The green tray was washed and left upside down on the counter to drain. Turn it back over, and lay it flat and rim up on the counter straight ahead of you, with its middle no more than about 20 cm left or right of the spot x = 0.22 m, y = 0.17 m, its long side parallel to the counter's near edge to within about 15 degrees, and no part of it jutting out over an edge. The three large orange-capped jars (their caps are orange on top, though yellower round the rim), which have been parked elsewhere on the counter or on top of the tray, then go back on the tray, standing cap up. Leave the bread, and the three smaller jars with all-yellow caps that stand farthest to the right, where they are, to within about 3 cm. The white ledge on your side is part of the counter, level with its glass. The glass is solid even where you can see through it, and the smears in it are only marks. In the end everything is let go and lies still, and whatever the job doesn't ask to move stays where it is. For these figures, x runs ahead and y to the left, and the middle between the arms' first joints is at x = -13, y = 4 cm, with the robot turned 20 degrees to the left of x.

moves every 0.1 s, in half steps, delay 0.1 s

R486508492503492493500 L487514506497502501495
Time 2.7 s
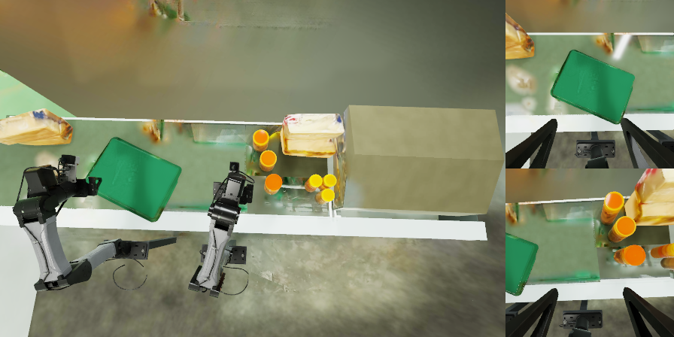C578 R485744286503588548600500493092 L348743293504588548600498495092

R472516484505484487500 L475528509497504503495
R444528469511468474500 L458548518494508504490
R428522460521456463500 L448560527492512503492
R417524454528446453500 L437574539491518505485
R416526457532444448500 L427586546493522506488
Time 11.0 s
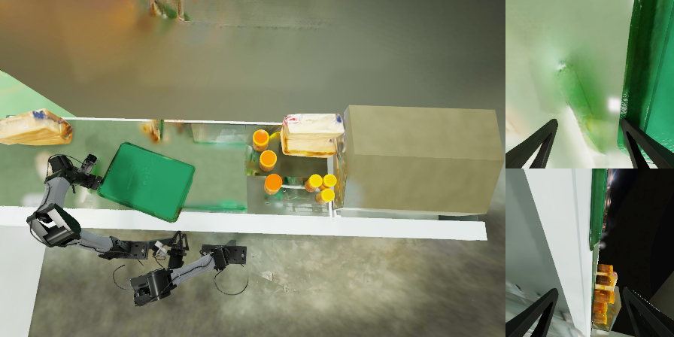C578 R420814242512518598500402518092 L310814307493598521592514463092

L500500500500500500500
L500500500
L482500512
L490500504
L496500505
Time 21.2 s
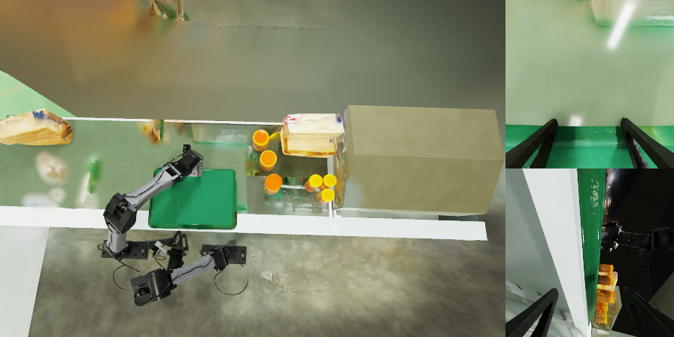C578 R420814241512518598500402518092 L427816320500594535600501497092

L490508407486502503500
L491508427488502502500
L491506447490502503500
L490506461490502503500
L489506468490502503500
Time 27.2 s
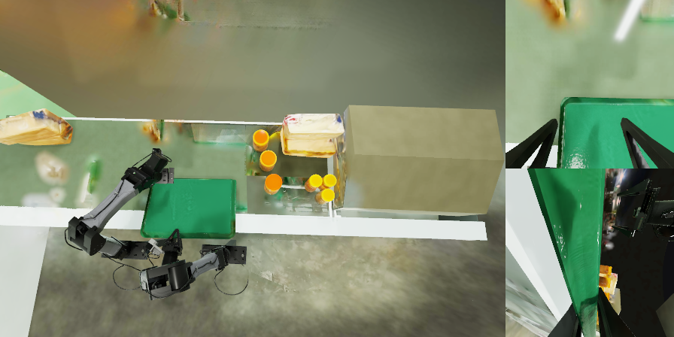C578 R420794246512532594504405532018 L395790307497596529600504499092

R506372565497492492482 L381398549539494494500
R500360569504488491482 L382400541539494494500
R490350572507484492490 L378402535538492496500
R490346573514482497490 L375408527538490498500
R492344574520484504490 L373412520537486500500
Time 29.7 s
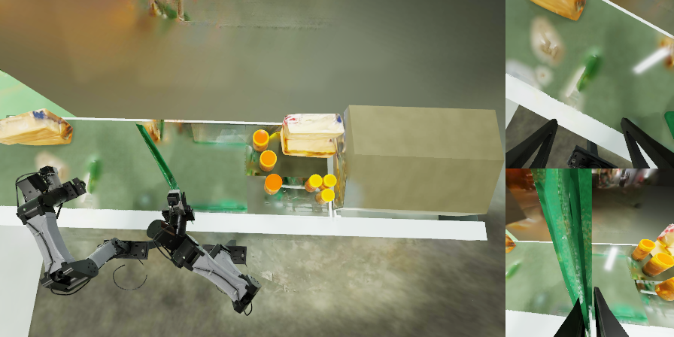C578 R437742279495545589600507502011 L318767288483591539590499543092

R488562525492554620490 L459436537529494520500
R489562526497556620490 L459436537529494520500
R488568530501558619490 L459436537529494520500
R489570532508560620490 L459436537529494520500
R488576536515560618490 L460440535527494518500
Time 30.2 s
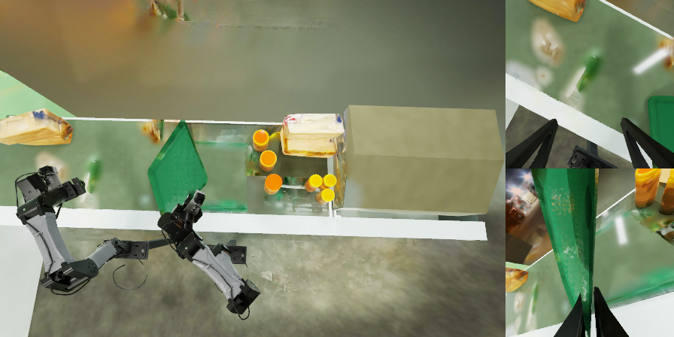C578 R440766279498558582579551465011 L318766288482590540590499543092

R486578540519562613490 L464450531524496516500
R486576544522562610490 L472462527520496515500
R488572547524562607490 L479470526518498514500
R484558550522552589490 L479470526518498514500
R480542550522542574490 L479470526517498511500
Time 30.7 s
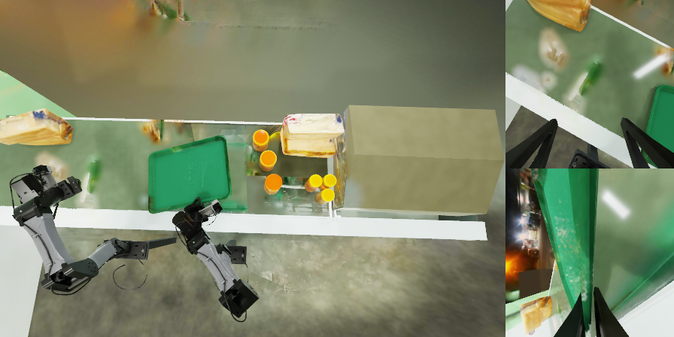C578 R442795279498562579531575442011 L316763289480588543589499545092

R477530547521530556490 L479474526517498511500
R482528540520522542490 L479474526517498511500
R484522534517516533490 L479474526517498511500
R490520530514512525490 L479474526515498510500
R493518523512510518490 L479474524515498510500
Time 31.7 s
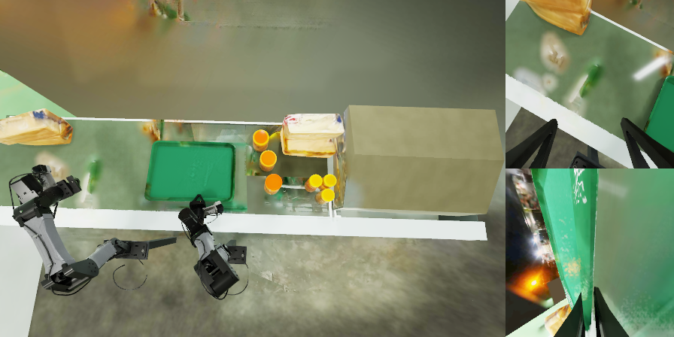C578 R439812285494560580501580440011 L315762290479587544589499545092

R507504503505506504490 L484478519513498510500
R507502503505506504490 L484480519511498509500
R506502502503506503490 L484480519511500509500
R506502502503506503490 L484482517510500508500
R507502503503506503490 L485484516510500508500
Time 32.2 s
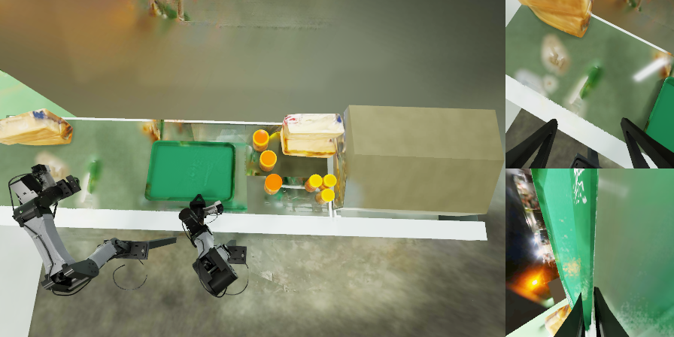C578 R439813285494559580501581441011 L315761290478586545589499545092

R506502502503506503490 L486484514510498508500
R506502502503506503490 L486484514510498508500
R507502503503506503490 L488484514508498507500
R506502502503506503490 L488486513509500506500
R507502503503506503490 L488488513509500506500
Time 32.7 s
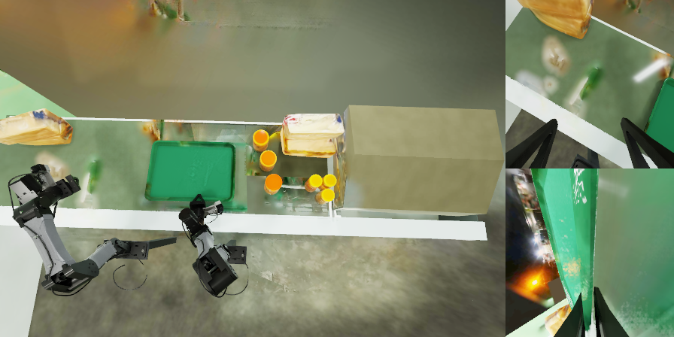C578 R439813285494559580501581441011 L315761291477586546589500545092

R507502503503506503490 L488488513509500506500
R506502502503506503490 L488488513509498506500
R506502502503506503490 L488488513509500506500
R506502502503506503490 L488488513508500507500
R507502503503506503490 L488488513509500506500
R506502502503506503490 L490488513507500505500
R506502502503506503490 L490488513507500505500
R506502502503506503490 L490488513507500505500
R506502502503506503490 L490488513507500505500
R506502502503506503490 L490488513507500505500
R506502502503506503490 L490488513507500505500
R506500502503506503490 L492490510507500505500
R506500502503506503490 L493494506
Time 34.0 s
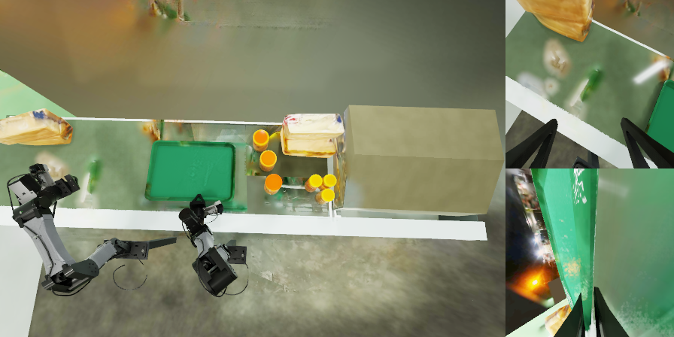C578 R439813285494559580501581441011 L314760292476584548589500545092

R506500502503506503490 L496496505
R506500502503506503490 L497498503
R506500502503506503490
R506500502503506503490
R507498505503506503514
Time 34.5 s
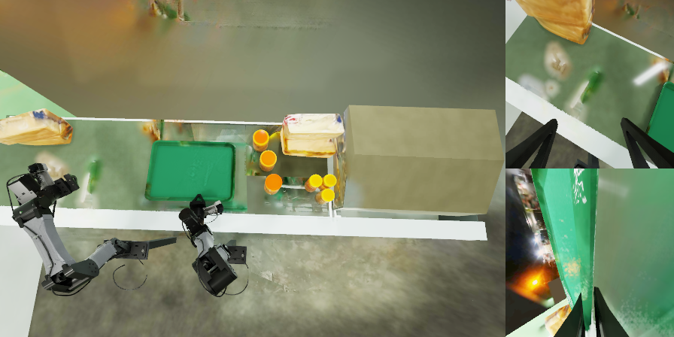C578 R439813285494559581501581441011 L313760292475584549589500545092

R507496505503506503500
R505492509503506503509
R502486512503504503500
R501482513503504503507
R498478514503502503508
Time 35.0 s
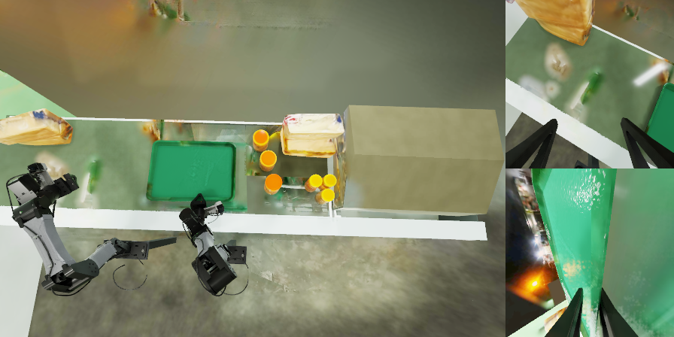C578 R440813285495559581500581441025 L313759293475583550589500545092

R499476513500502504515
R496476509498502504511
R496478500492500503513
R492482493485500505508
R490484483481500505506
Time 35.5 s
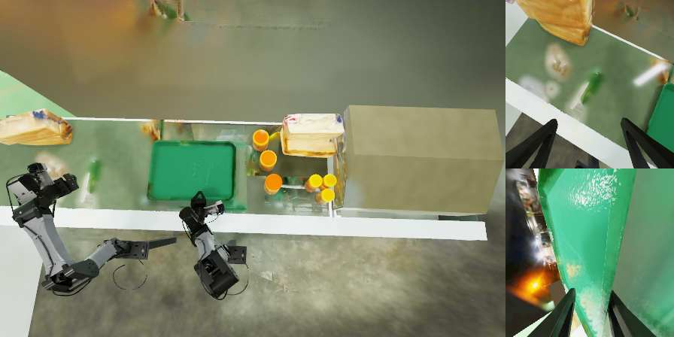C578 R441811285497560580500580440045 L313759293475583550589500545092

R489488474475500507500 L501504498
R485458479480492503500
R484430485482488497500
R492390493483478489500
R502372490481472477500 L501504498
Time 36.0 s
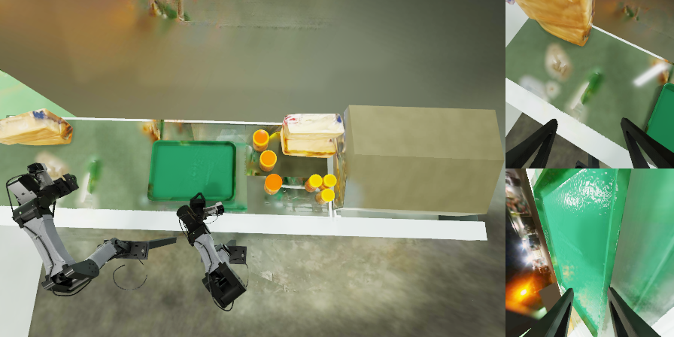C578 R441802283497568573503573432049 L313759293475583550589500545092

R546388486478466463507 L501504498
R585414483475464451507 L501504498
R618450481473462444510 L501504498
R621466484473458444506 L501504498
R617468493476454447509 L501504498
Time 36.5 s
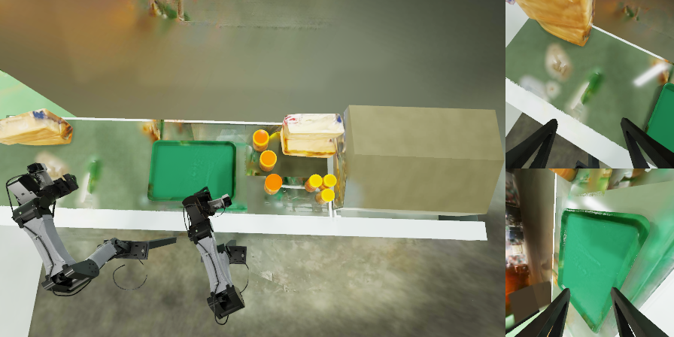C578 R460787284510576564528559424061 L313759293475583550589500545092

R611460502482452449507 L501504498
R608452511488448450510
R607450519488448450507
R609450525488448450509
R610446532491448449506
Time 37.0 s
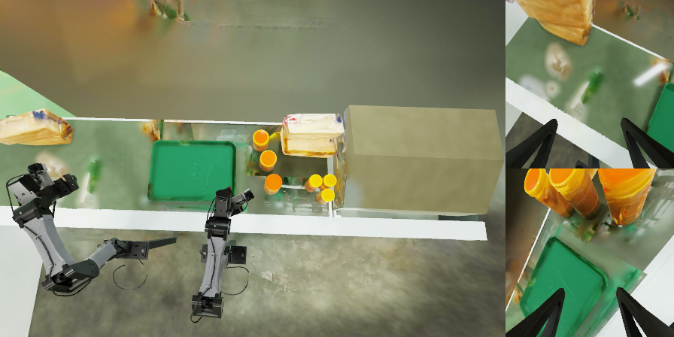C578 R488783283525580555555535424076 L313759292475583549589500545092

R616444534493450448510
R617438541498450447507
R605432549505454450507
R592430555510456454500
R571432553511462461500
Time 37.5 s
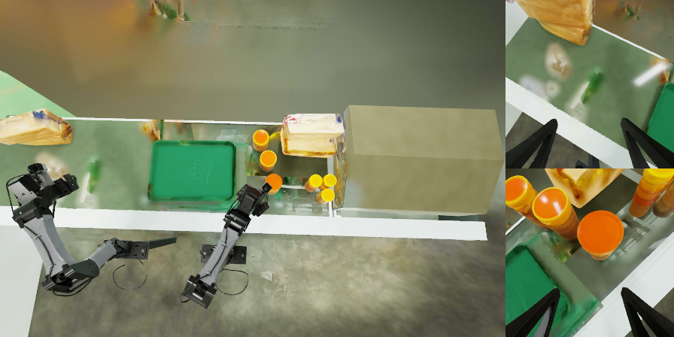C578 R511782283535580548574508433089 L313759292475583549589500545092

R560434550514468467500
R537436547517476474500
R521442543520482482500
R512444539520488487500
R511446537522490489500
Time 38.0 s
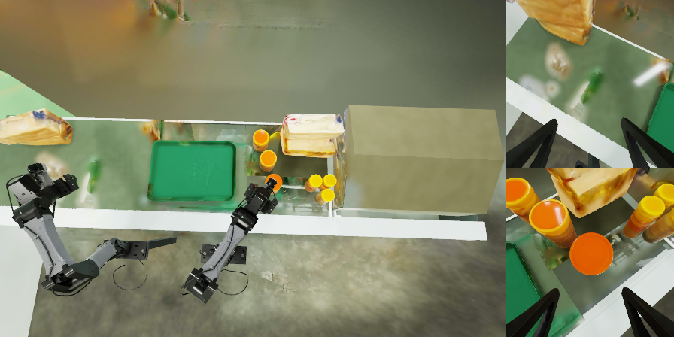C578 R517780285538578550581498441089 L313759292475583549589500545092

R509448536521492491500
R510448534520492493500
R510450534520494493500
R510450534520494493500
R510450534520494493500
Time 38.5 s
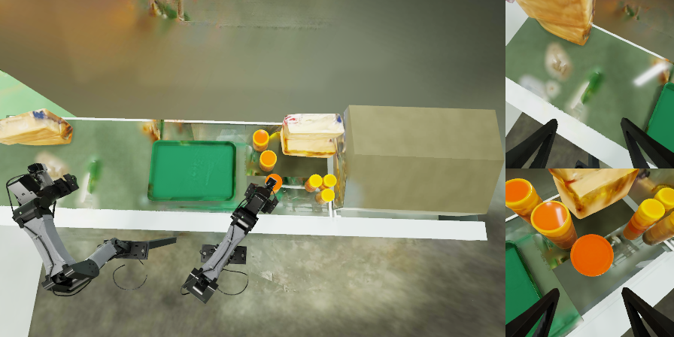C578 R518780285538577551582497442089 L313759292475583549589500545092

R510450534520494493500
R510450534520494493500
R510450534520494493500
R510450534520494493500
R508456529517496494500
R504470521512496496500
R502486512507498499500
R500494504
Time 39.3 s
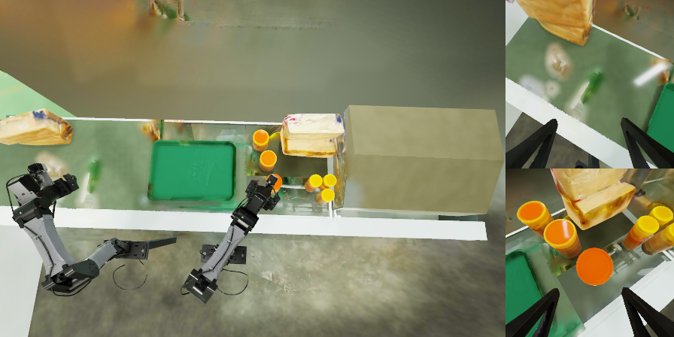C578 R519774289539572557583500444089 L313759292475583549589500545092

R500494504
R499496502
R499496502
R499496502
R499496502
R499496502
R499496502
R499496502
R514516508
R529538514
R538564524
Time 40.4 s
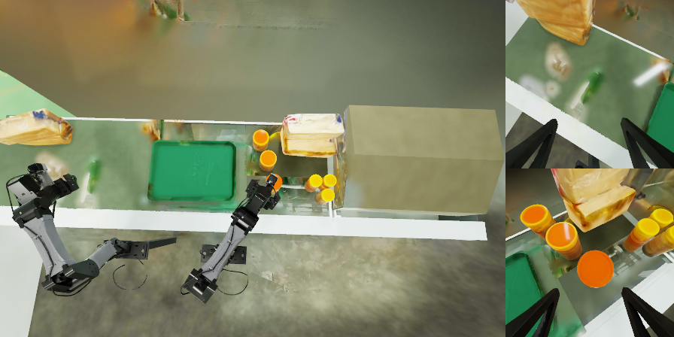C578 R520774290539571559583500444089 L313759292475583549589500545092

R532588528
R524598531
R523594533
R520576530
R518560525
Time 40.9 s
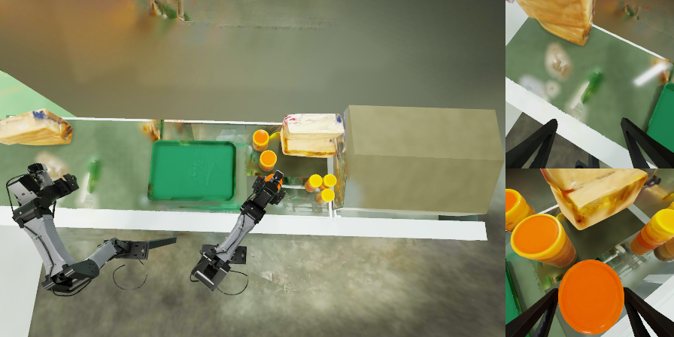C578 R526789296538572557583501444089 L313759292475583549589500545092

R512544518
R509540515
R500534504
R494532498
R490516492495498502487
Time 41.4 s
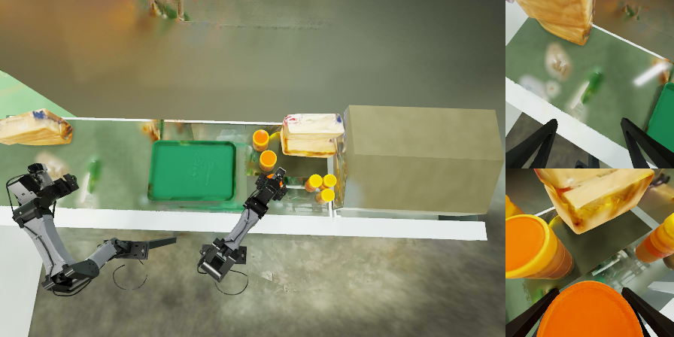C578 R530794301540570559583501444089 L313759292475583549589500545092

R490506492495498502487
R490506492495500502461
R490508492495500502468
R491508490495500502474
R491508490495500502474
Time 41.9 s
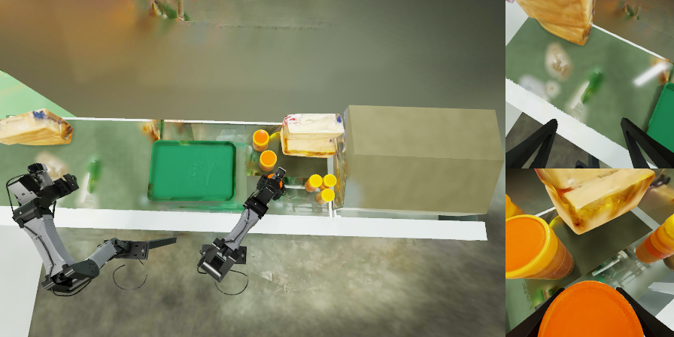C578 R530794301540570560583500444071 L313759292475583549589500545092

R491508490495500502474
R491508490
R491508490
R491508490495500502490
R491508490
R493508491
R494508489
R494508489
R494508489
R494508489
R494508489
R494508489
R496508490
R495508491
R496508494
R496506494
R496506494
R496506494
R498508495
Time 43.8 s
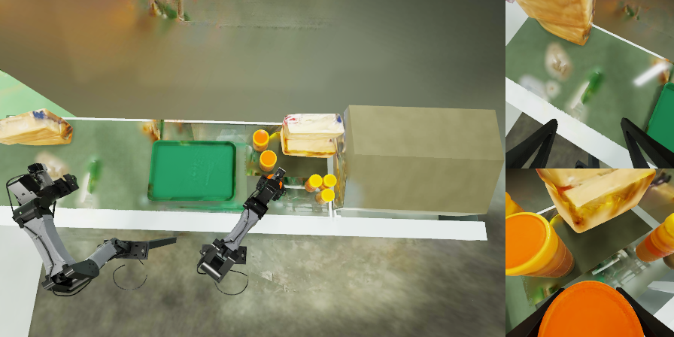C578 R529794300539570559583500444071 L313759292475583549589500545092

R498506495
R497506497
R497506497
R498506495
R498506495
R498506495
R497506497
R497478497
R497448497
R499402497
R506356507
R487328521512494492490
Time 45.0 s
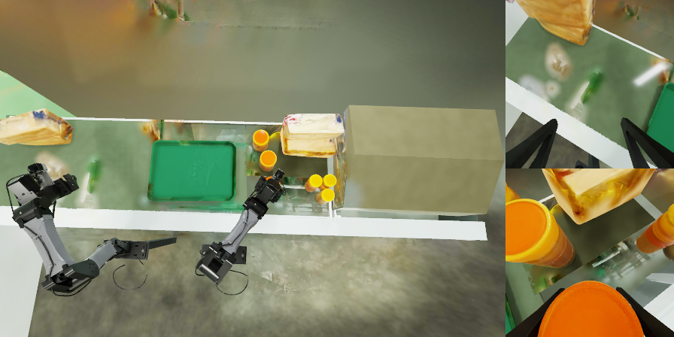C578 R526792297535578553583501444071 L313759292475583549589500545092

R466316530520486487490
R420360532520472487490
R384410531516464492490
R365448530516458493490
R361462530515456495490
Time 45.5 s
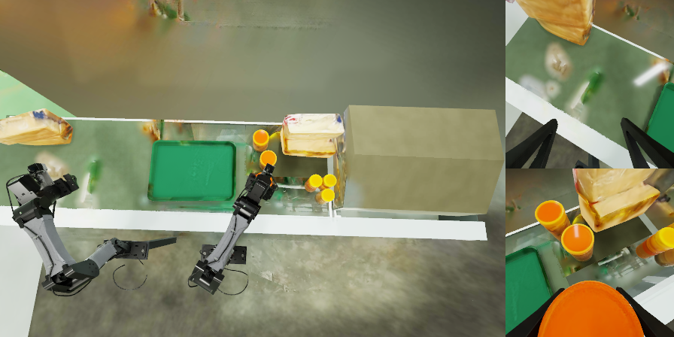C578 R512773298528577558590500456071 L313759292475583549589500545092

R362466531517456496490
R365460536519458495490
R366456538523458496490
R366456538525460497490
R368456539524462499490
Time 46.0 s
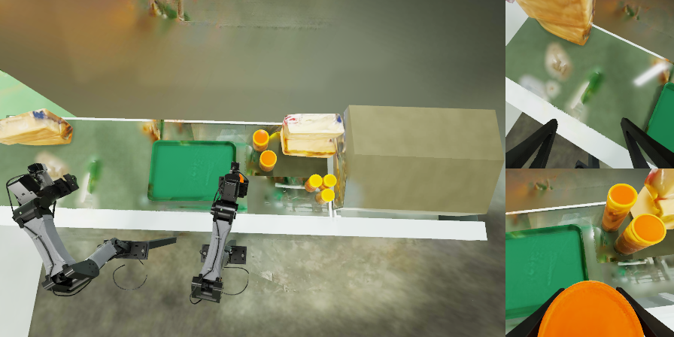C578 R478774299505578562600500492071 L313759292475583549589500545092

R367458541523464501490
R366456543524466503490
R365456545524468505490
R362456552523468507490
R358456559525468508490
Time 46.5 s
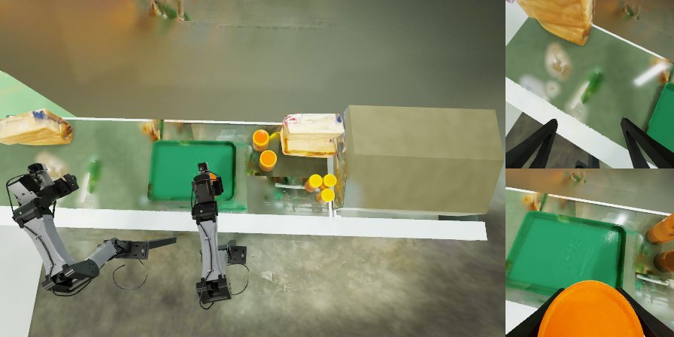C578 R452776298488579559598500521071 L313759292475583549589500545092

R354444568529468509490
R347430574533468514490
R347432578534470518490
R350444577533470520490
R389476572531482519490
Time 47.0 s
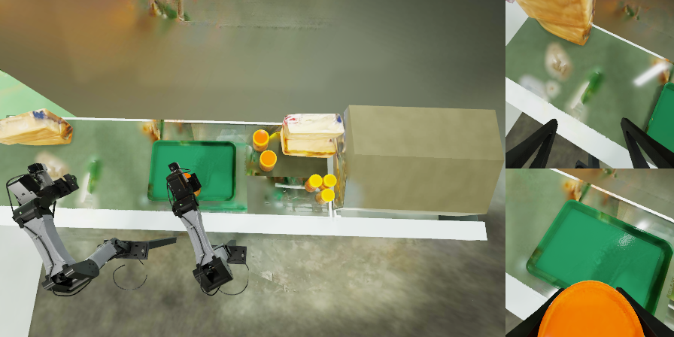C578 R426780299474582551589500546071 L313759292475583549589500545092

R422504564531490519490
R450510560531496519490
R462516551527498518490
R466508553526498517490
R464494557527498518490
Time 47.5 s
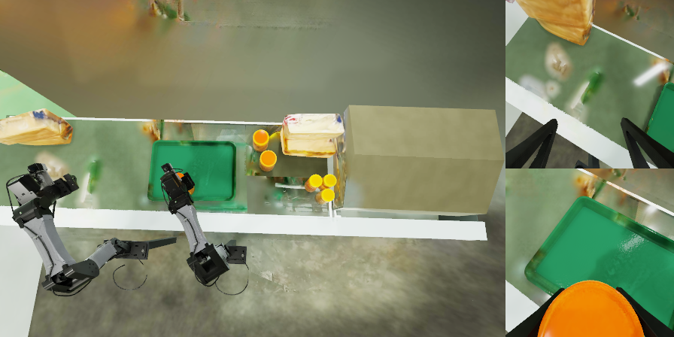C578 R419792300470581550586500551071 L313759292475583549589500545092

R462484556529498518490
R463482554529498518490
R466484551527498518490
R470492546522500515490
R473502541518498514490
